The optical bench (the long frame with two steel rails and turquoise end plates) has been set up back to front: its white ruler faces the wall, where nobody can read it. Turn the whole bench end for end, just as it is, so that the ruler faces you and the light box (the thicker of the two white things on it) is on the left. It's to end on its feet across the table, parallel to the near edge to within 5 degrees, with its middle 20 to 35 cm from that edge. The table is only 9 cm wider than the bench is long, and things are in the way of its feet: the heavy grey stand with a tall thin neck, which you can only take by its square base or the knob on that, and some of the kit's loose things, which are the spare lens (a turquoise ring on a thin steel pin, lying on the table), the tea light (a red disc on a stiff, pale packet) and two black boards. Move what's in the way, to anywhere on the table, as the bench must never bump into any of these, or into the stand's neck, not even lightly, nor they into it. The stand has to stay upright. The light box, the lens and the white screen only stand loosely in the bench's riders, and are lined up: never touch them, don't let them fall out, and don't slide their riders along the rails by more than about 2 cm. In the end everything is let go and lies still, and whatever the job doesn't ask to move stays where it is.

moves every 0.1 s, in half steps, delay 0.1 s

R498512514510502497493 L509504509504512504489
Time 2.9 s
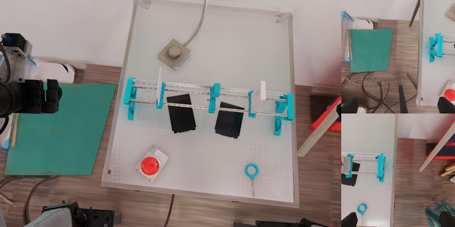C571 R603649304503587549600499495095 L426650313503588548600499494095

R497526529518504496493 L518508516507524505489
R489550529525504493488 L537522524511542509482
R480556533535504492492 L554526528515556510487
R474560533541504491488 L572538532519568510482
R476556539545506491492 L580538533523574509488
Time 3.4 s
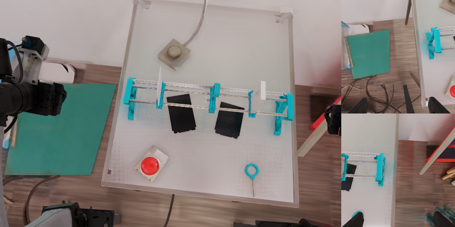C571 R599665305505584554600496496077 L432658315510588546596503472067

R479552545549506492488 L587540534527578509482
R480552549552508494492 L589538536531580506488
R478548549552508498488 L587536538535578506482
R478544549554510500492 L587534536539578507488
R477542547555510504500 L587530534543578507494
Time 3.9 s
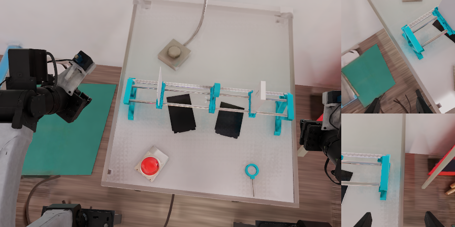C571 R592686308508572569600494495058 L447673320528585545573512433038

R479542541553512508500 L585528534547576507500
R482540534550510510500 L582524533549574506500
R483536528544510511500 L582524531551574508500
R489524525533508508500 L582522527553574508500
R493518523523506505500 L579524525554572510500
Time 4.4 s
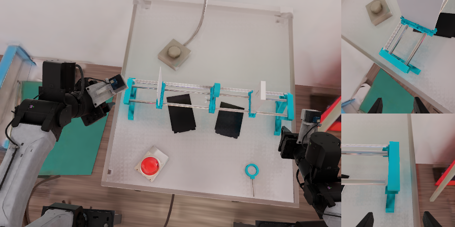C571 R588705308508561579600498492058 L461684323543577547536532413038

R499502522519504504500 L577530519554568510500
R500498516512504503500 L574532515554566510500
R501492512510502503500 L566530512547558507500
R501490510508502501500 L558526511541550505500
R501492506506502501500 L546518511530536500500
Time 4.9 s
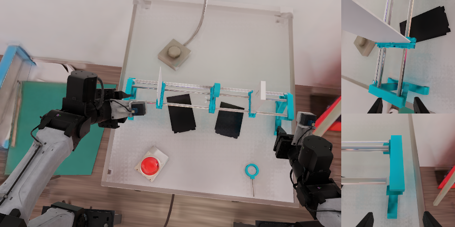C571 R588707310508557581600499491058 L472694323555570546501554416038

R500494504 L535516506522528499500
R500496504 L525510503514518496500
R500496502 L520506500508512497500
L516502498504510496500
L514498498502508496500
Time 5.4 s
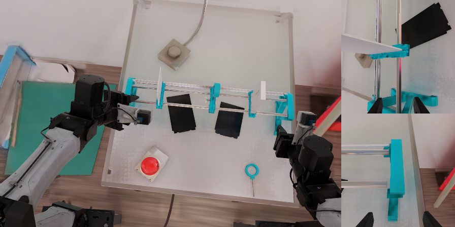C571 R588706311508556582600499491058 L475698324558567546493561421038

L512500497500506496500
L512498497500506496500
L512498497500506496500
L510498497500506496500
L510498497500506496500
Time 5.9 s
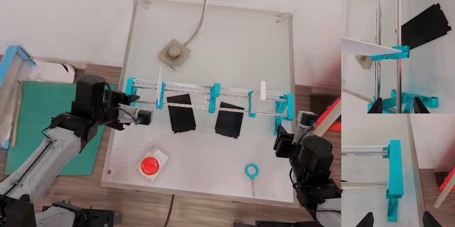C571 R588706311508556582600500490058 L476698324558567545492560421038

L508496499
L506496499
L502496500
L502496502
L500496502
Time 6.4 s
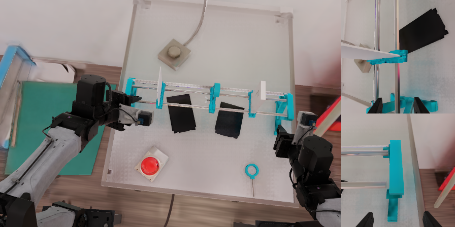C571 R588706311508556582600500490058 L477698323560567544491560421038

L500496502
L498496502
L498496502
L500496502
L500496502
L498496502
L500498502
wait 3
R496492521514500500500 L509504511506500499500
R493482543526498501500 L519508522510500499500
R494496553526496499500 L524522529508502499500
R497502557526496499500 L520538532
R498504551518496500500 L512540531
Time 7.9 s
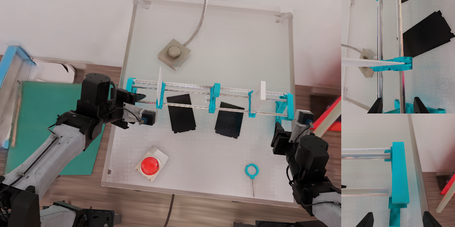C571 R587710315508552585600500491058 L480701326562565544489562423038

R499504546512498499500 L509534527
R501496540510498499500 L507522521502496500500
R502492538508498499500 L504518518
R504486532508498499500 L501516512
R503486528508498499500 L499512510
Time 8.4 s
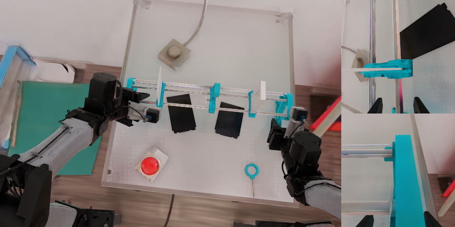C571 R587714319508551586600500491058 L482706329563565544489563423038

R503490522506498499500 L499508508
R502492520 L497508506498494502500
R502488520 L496508504496494502500
R502488518 L496508504496494502500
R502488518504498500464 L496510502496494500476
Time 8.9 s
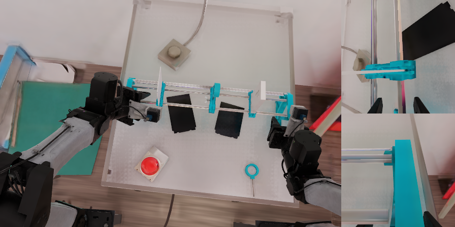C571 R587714320508550586600500491058 L483705330562564545489564424038

R502490516504498500464 L496512500496496500476
R502492514504498500482 L498508498496498500488
R501496508 L498506498
R500496504
R500496504
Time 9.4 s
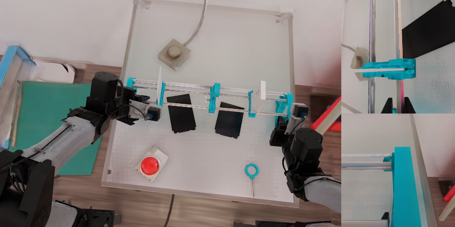C571 R587713321507549587600500492022 L482706330561565545490562422015

R500496504502500500477 L500502498500500500485
R500496504502502500477 L500502498500500500485
R500496502502500498483 L500500500500500500492
R500496502502500496483 L500500498500500500492
R502496502502502496483 L500500498500500500492
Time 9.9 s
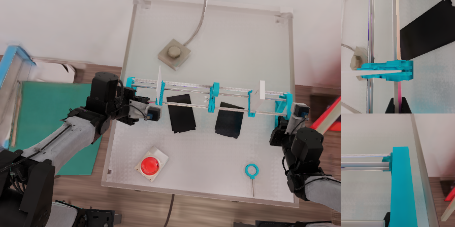C571 R587713322506549587600501492017 L482707330561565544490562422008

R500496502
R504496502
R504496502
R504496502
R504496502
R504496502
R504496502
R504496502
R504496502
R504496502
R504496502
R504496502
R502496502
R502496502
R504496502
R502496502
R502498502
R502498502
R502498502
R502498502
R502498502500498500490
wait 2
R500500500500498502490
R500500500500496504504
hold
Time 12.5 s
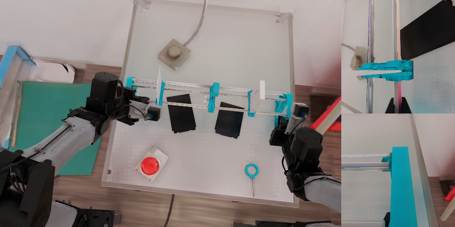C571 R587713322507549587600501491017 L482707330561565545491562422008

R496500500501494506500
R494502499501494506500
R494502499501494506500
R494502497501496506500
R494504497501496506500
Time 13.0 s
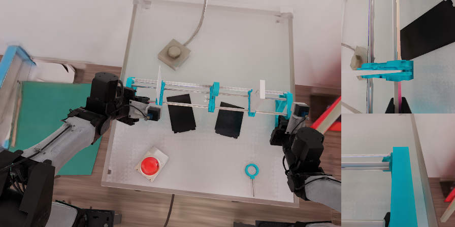C571 R587713322506549587600501493017 L482707330561565545491562422008

R494504497499498506500
R494504497499498506500
R494504497499498506500
R494504497499498506500
R494504497499498506500
R496504496499500506500
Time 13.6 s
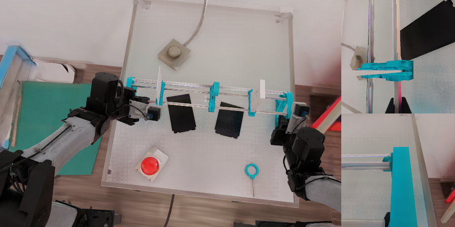C571 R587713322505549587600501494017 L482707330561565545491562422008

R496504496
R496504496
R496504496
R496504496
R496502498
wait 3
R498498500502500504500 L505482511508500497492
R496494502 L512462521515502492492
R498488500500500502500 L515436528519502488492
R498482500 L518412534524502485492
R498468500498500500500 L520396532524502485492
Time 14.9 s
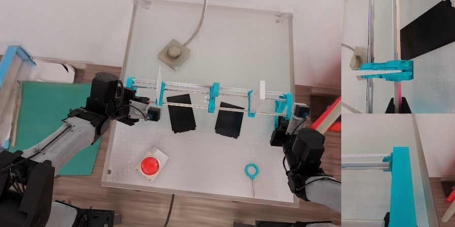C571 R587713321505550587600502493017 L482706330561566544490561422008

R498454502 L520384532524502485492
R497436508504500500500 L521370538528500485492
R498426514506498499500 L521362542530500484492
R499426522508492499500 L523364544530494482492
R497428529510486499500 L526368547530488482492
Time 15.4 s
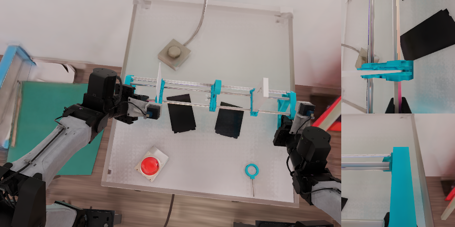C571 R587705320504550587600503493017 L482698329561566544490561421008

R507440543510472499500 L541378541530476480492
R518446554512462499500 L555382536530464478492
R535452574510450499500 L575386523527450475492
R543456588510442499500 L586388516527438471492
R544460598508436499500 L597394505526430467492
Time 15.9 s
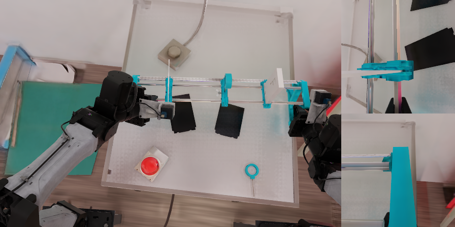C571 R598700330493550586600505506017 L493692324553567552500561421008

R540464598508434501500 L600402496524426467492
R523472594506432501500 L596412491520424467492
R514478587504432504500 L595420487519426470492
R499488575501434506500 L591434483515428472492
R486494566499436508500 L584446474513428474492
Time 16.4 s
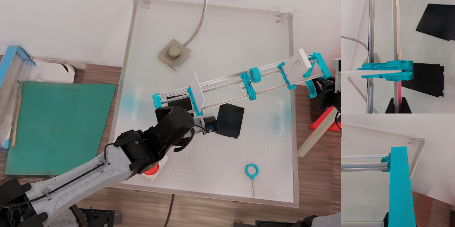C571 R611697352466548581593505536017 L513689313534565568525564427008

R466496556497436510500 L573454469513430476492
R456496552495436511500 L564460464514430478492
R439494543495438513500 L554462463514432482492
R422492537494438515500 L544462463514432486492
R405494529494438515500 L534466460517434488492
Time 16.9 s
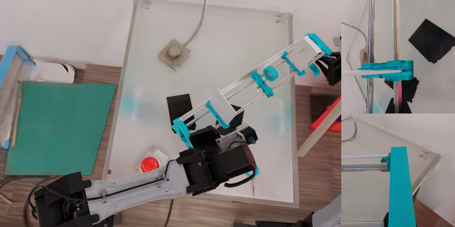C571 R610697368443548567578505562017 L529688301511565575546564438008

R390494525494438515500 L528470461519436490492
R383498518496440515500 L522480467519442490492
R380502510496444517500 L521484471519450492492
R393508500498454516500 L518494482519460492492
R407512495500462516500 L519502490521470489492
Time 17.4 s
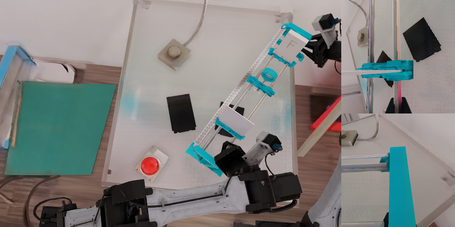C571 R596700379427548548558506582017 L538690291489566574562563453008

R428514488502470514500 L516506500521482489492
R442516489504476514500 L519508510523488487492
R456516483502482514500 L518504514521494488492
R464514482502484516500 L518506516523496489492
R464518482502484516500 L516508518523496489492
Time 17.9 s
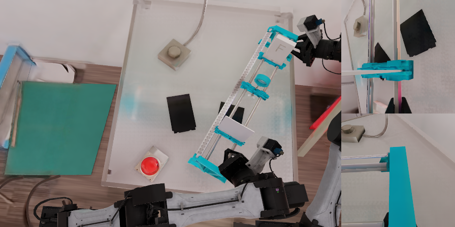C571 R591705380424549543552505585017 L539696289484566574565563458008

R464520482502484516500 L516510518523496489492
R463522480502484516500 L516510518521496489492
R465522480502484516500 L516510518521498489492
R465522480500484516500 L516508518521498491492
R465522478500486516500 L514508518521496491492
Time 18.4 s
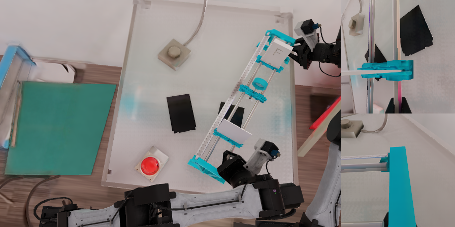C571 R591710381424549543552505585017 L539702289484566574566563458008

R467522476496486515500 L512506515519496492492
R468524471493488513500 L509508511517496490492
R472528469489488509500 L505514509513496490492
R476542465485490508500 L498520504509496493492
R482534466485490508540 L498508502508496497534
